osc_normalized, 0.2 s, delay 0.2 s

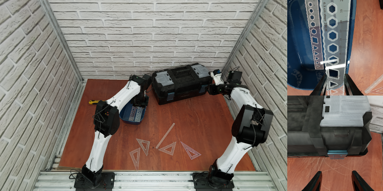R 511 -386 170, 70 21 -68, 28 -96 -1, 48. L 394 75 114, 6 -1 -100, -18 -98 0, 30. Camera -118 53 878, 62 0 -78, 0 -100 0

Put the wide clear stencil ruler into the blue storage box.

[0.000, 0.000, 0.000, 0.000, 0.000, 0.000, -0.08, 0.068, 0.081, -0.111, 0.000, 0.005, 0.003, 1.00]
